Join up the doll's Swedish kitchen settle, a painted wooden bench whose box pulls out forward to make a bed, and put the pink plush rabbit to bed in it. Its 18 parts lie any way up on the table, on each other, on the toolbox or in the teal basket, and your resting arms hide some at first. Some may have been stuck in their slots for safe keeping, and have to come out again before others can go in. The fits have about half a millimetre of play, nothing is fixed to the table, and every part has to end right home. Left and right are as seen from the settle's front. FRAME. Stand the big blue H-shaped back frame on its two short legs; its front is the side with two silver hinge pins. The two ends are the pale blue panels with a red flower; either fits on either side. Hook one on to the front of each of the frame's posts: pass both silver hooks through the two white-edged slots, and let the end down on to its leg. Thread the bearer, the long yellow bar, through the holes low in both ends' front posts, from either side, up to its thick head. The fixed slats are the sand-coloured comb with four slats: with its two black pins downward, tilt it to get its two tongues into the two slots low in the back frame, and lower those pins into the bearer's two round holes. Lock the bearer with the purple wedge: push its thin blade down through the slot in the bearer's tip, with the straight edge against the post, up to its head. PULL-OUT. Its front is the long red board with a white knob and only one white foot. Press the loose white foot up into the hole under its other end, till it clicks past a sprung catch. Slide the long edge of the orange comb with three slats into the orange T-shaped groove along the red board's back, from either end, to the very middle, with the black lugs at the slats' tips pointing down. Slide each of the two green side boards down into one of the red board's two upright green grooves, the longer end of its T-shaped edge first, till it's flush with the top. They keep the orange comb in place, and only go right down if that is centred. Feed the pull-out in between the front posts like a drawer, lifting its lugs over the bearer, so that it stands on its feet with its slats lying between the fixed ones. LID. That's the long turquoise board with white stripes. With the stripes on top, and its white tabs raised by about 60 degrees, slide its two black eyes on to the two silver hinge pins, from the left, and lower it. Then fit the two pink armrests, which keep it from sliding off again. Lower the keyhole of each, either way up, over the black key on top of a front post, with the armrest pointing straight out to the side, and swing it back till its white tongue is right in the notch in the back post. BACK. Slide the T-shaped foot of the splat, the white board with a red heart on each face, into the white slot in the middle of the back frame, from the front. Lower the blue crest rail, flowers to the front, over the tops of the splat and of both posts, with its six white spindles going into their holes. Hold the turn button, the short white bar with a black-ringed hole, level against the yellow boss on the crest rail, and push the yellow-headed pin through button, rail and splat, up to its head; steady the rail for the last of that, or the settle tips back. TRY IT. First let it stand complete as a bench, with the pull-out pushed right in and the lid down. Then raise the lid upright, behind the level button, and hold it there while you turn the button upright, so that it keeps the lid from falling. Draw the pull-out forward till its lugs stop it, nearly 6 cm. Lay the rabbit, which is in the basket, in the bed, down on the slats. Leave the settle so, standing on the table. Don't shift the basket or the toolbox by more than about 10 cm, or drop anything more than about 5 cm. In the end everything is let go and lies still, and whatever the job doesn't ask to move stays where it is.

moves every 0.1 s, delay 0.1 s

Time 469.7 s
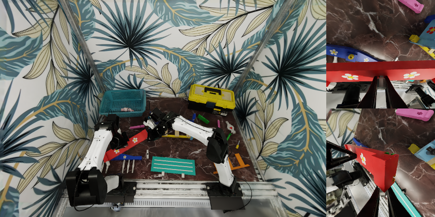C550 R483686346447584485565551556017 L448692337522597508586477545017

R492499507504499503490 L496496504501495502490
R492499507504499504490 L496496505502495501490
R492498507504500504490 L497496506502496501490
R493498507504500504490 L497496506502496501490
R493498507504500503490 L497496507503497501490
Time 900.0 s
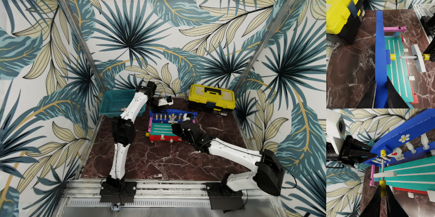C550 R521672361454552572572570496012 L510676390569572494493498400019

L500501500499500499482
L500501500499500499481
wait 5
L501501499
L501501499
L501501499
L501501499
L501501499
L501501499
L501501499
L501501499
L501501499
L501501499
hold
hold
hold
hold
R501500503
R502500505500501500490
R502500506
R502500507
R502499507499501500490
R502498508
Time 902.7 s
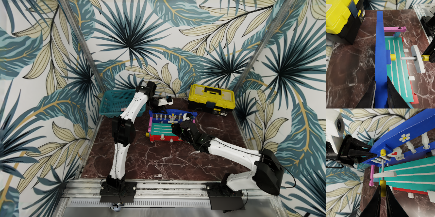C550 R520672362454552572572569496012 L510676390570572494494498400020

R502498506
R502500504
R503502502
R503502502
R503501502
R503501502
R502501502
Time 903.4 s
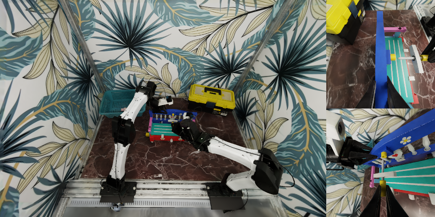C550 R521672363455552572572569495012 L510676390570571494494498400020

hold
hold
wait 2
R500500501
R501500503
R501500504
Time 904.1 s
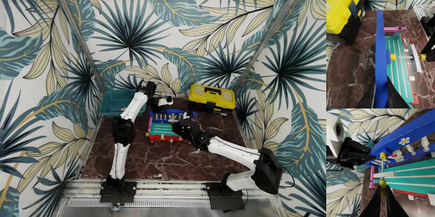C550 R521672363455553572572569495012 L510676390570571494494498400020

R501500505
R500500504
R499499504
R499499505
R500499506
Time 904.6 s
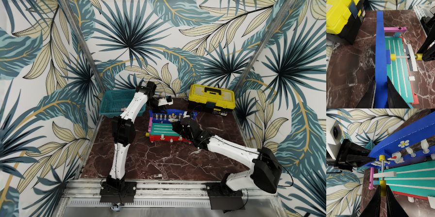C550 R521672365455553572572569494012 L510676390570571494494498400020

R500499506
R500500507
R500500507
R500500507
R500500507
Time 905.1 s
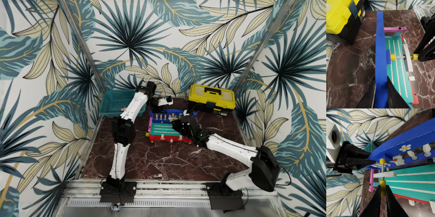C550 R521672368455553572572569494012 L510676390570571494494498400020

R500500507
R500500508
R500500508
R500500508
R500500508
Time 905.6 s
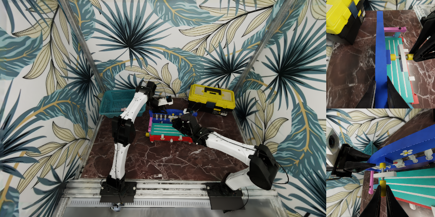C550 R522672370455553572572569494012 L510676390570571494494498400020

R500500506
R500500503
hold
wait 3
R500500502
R500500503
